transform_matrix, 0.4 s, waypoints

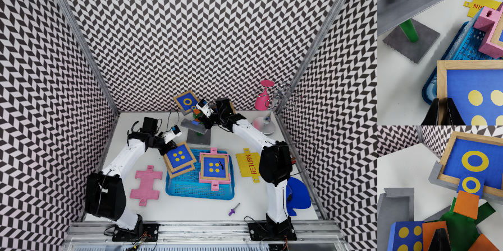R 513 1 195, 50 67 -55, 81 -59 2, 0. L 357 136 167, 30 -63 -72, -90 -44 1, 12. Camera -107 58 905, 63 1 -78, -1 -100 -1
right matrix: 0.309 0.809 0.501 0.513 0.454 -0.588 0.670 0.001 0.836 0.020 -0.549 0.195; gripper: 0.000
left matrix: 0.321 -0.899 0.297 0.357 -0.646 -0.438 -0.625 0.136 0.692 0.009 -0.722 0.167; gripper: 0.012

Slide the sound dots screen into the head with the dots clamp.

right matrix: 0.323 0.819 0.474 0.509 0.461 -0.574 0.677 0.003 0.827 0.000 -0.563 0.188
left matrix: 0.579 -0.696 0.424 0.377 -0.547 -0.718 -0.431 0.135 0.605 0.018 -0.796 0.229; gripper: 0.000
